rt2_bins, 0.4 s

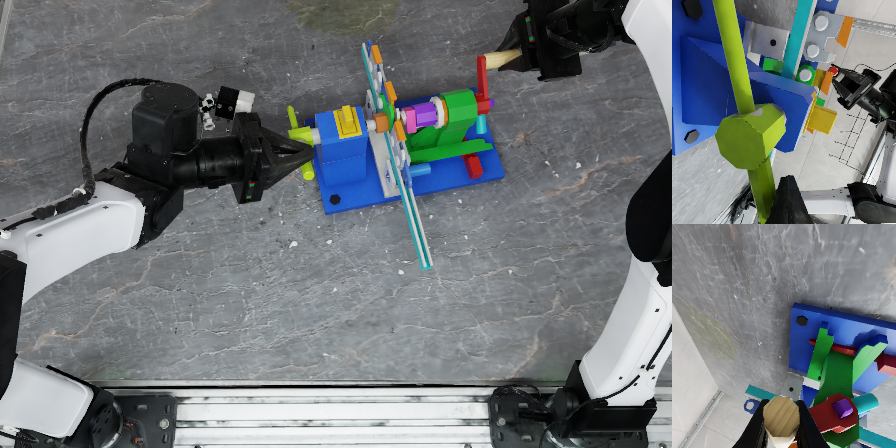R 469 -237 139, 24 42 -88, -92 -20 -34, 20. L 328 39 137, 27 -90 -35, 31 -26 92, 0. Camera 3 6 815, 32 -1 -95, -1 -100 1

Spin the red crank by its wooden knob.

0 126 128 93 128 127 128 216 128 128 128 128 128 128 255
